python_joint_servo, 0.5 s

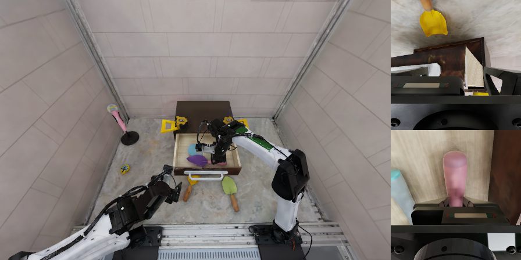R joints 35 114 101 -73 -15 -46, 301 -39 143, -9 25 -96, -98 13 12, 22. L joints -56 35 30 -36 -27 -22, 187 161 174, 74 -31 -59, 39 92 0, 85. Camera -51 60 811, 64 -1 -77, -1 -100 0
right.servo_j([0.612, 1.997, 1.769, -1.268, -0.266, -0.809])
right.gripper.move(0.022)
left.servo_j([-0.976, 0.616, 0.516, -0.633, -0.465, -0.377])
left.gripper.move(0.085)

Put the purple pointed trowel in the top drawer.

right.servo_j([0.614, 2.008, 1.778, -1.283, -0.267, -0.799])
right.gripper.move(0.000)
left.gripper.move(0.086)
